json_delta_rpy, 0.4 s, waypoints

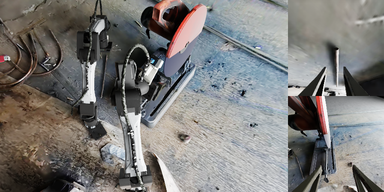R 243 14 422, 83 19 -52, 23 -97 0, 70. L 263 525 36, -10 -14 -98, 80 -59 0, 40. Camera -89 -385 1169, 29 42 -86, 82 -57 0

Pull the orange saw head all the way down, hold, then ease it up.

{"right": {"position": {"x": -0.2, "y": 0.4, "z": -0.2}, "rotation": {"roll": -0.3, "pitch": 0.6, "yaw": -0.4}}, "left": {"position": {"x": 2.8, "y": -3.4, "z": -21.6}, "rotation": {"roll": -0.3, "pitch": 0.1, "yaw": 0.8}, "grip": 0.44}}
